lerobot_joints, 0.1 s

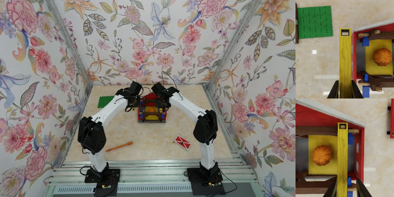R joints 35 118 111 -64 16 33, 412 -68 160, 42 -4 -91, -1 -100 4, 27. L joints -28 104 95 -55 -12 -25, 406 131 183, 49 -2 -87, -1 -100 2, 16. Camera -130 47 872, 65 -2 -76, -1 -100 1
{"right_j1.pos": 35.2, "right_j2.pos": 117.9, "right_j3.pos": 111.2, "right_j4.pos": -63.6, "right_j5.pos": 16.0, "right_j6.pos": 32.6, "right_grip.pos": 30, "left_j1.pos": -28.2, "left_j2.pos": 103.7, "left_j3.pos": 94.5, "left_j4.pos": -54.5, "left_j5.pos": -11.8, "left_j6.pos": -24.8, "left_grip.pos": 17}

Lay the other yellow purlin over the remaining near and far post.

{"right_j1.pos": 28.7, "right_j2.pos": 112.9, "right_j3.pos": 109.2, "right_j4.pos": -60.5, "right_j5.pos": 9.1, "right_j6.pos": 25.3, "right_grip.pos": 31, "left_j1.pos": -31.6, "left_j2.pos": 108.2, "left_j3.pos": 100.3, "left_j4.pos": -56.7, "left_j5.pos": -13.5, "left_j6.pos": -28.2, "left_grip.pos": 0}
